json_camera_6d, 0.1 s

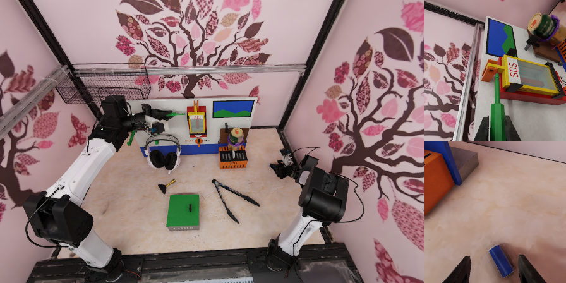R 345 119 911, -39 -24 89, 89 -33 30, 50. L -170 -104 665, 84 -27 47, 1 87 49, 13. Camera 817, 1 -66 -75
{"right": {"position": [0.345, 0.119, 0.911], "rotation": [-0.221, -0.913, -0.343, 0.893, -0.331, 0.305], "gripper": 0.050}, "left": {"position": [-0.170, -0.104, 0.665], "rotation": [0.545, 0.404, -0.735, 0.010, 0.873, 0.487], "gripper": 0.013}}

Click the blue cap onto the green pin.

{"right": {"position": [0.349, 0.117, 0.923], "rotation": [-0.242, -0.898, -0.369, 0.893, -0.354, 0.277], "gripper": 0.049}, "left": {"position": [-0.170, -0.104, 0.665], "rotation": [0.545, 0.404, -0.735, 0.010, 0.873, 0.488], "gripper": 0.000}}
